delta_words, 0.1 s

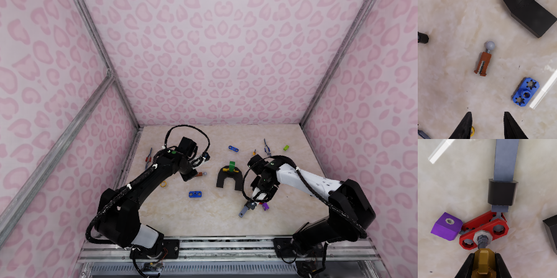R 234 804 344, -1 100 2, -76 -2 64, 21. L -96 734 429, 15 94 32, 49 21 -85, 35. Camera 872, -1 75 66, 100 1 0

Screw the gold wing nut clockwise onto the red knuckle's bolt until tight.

R down 5 near 3 tipnear 1 close 21 L right 0 tipaway 0 open 1
